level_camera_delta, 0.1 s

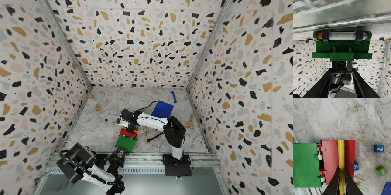R -107 788 329, -28 96 7, 25 1 97, 12. L -143 783 177, 25 29 92, -97 0 26, 47. Camera 872, 3 76 64, 100 -4 0

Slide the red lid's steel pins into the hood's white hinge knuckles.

R506503498499499498488 L497502501498498499455
